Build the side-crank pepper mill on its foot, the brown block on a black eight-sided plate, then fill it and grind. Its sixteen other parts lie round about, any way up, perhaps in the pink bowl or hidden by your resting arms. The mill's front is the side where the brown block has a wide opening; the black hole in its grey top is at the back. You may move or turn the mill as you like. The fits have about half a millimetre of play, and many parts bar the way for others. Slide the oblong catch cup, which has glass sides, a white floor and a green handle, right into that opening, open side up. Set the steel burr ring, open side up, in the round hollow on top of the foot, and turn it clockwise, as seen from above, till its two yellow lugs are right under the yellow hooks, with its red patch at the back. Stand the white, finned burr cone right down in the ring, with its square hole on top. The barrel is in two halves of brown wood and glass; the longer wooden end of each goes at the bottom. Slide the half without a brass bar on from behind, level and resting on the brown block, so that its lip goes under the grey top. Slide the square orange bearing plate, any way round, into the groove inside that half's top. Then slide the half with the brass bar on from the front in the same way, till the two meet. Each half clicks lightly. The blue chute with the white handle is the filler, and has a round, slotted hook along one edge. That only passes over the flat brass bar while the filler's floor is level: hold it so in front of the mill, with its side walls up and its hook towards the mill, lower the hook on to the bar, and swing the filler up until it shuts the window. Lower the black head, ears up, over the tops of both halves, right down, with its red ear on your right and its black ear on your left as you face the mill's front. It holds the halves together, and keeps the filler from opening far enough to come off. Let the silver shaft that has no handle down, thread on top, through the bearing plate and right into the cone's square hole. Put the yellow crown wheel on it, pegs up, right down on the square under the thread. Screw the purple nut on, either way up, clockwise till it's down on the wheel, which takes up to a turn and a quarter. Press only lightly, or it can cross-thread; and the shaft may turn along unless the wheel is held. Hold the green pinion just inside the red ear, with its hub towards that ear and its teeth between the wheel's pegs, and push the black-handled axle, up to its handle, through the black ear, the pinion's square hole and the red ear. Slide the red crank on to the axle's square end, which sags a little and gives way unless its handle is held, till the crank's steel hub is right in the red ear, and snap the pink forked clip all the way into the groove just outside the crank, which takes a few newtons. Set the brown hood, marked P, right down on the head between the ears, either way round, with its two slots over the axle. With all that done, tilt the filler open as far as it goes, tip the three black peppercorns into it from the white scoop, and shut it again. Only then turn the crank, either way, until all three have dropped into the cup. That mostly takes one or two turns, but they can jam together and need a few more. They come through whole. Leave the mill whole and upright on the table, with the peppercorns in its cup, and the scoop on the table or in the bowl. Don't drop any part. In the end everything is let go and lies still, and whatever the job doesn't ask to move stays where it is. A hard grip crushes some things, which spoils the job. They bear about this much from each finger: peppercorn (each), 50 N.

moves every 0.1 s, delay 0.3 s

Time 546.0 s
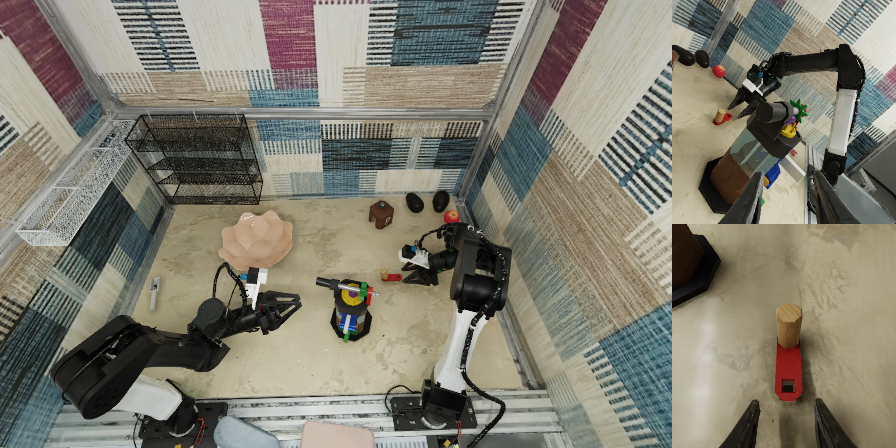C551 R549716377427568505509502600039 L475676340595489529517440422035

R503495502
R502496501
R500497501
R500497501
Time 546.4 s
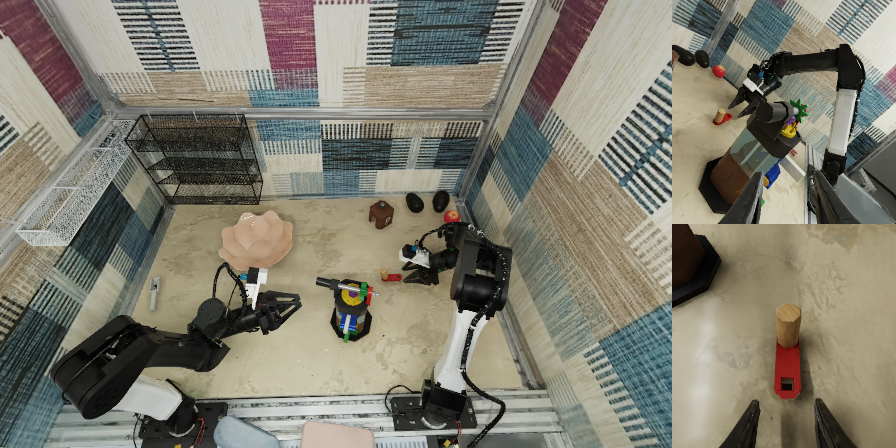C551 R550715378427568506509501600039 L475676340595489529517440422035

R500497501
R500497500
R500497500
R500498500
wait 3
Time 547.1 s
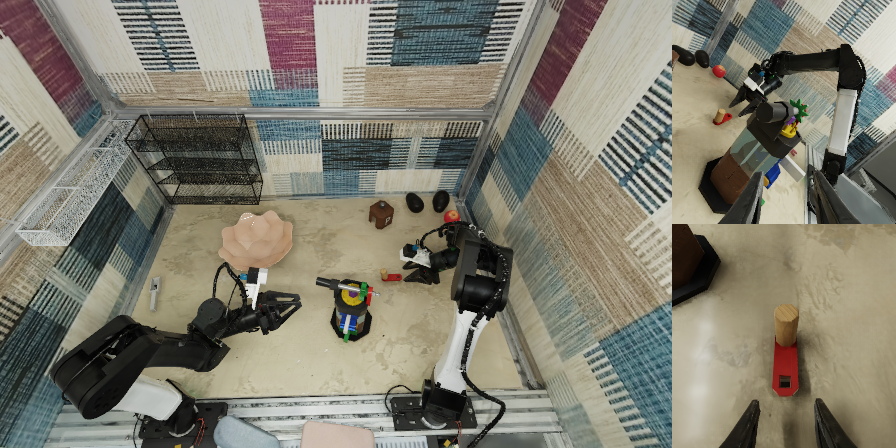C551 R550715378427568507509500600039 L475676340595489529517440422035

R500497500498502500500
R499493500496505500500
R497481500490515501500
R496470500485523501500
R495470499478534503500
R494477499472542504500
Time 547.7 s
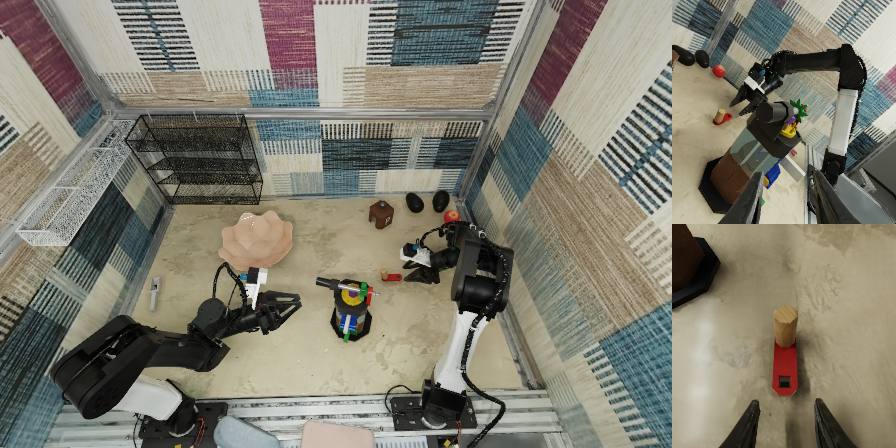C551 R550713378428569508513502599039 L475676340595489529517440422035

R495492501468547505500
R495502505468549505500
R496507508469549504500
R497507510470549503500
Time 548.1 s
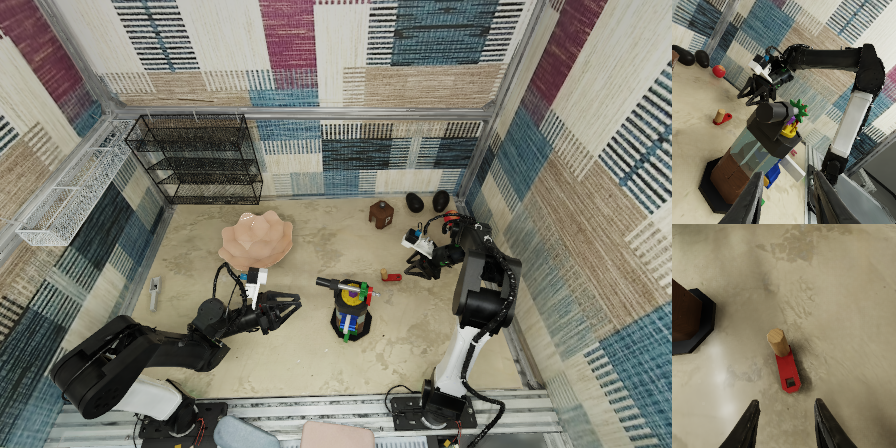C551 R549703377430570517541518589039 L475676340595489529517440422035

R499505512472549502500
R500504512473549502500
R500505511473550502500
R500505511473550502500
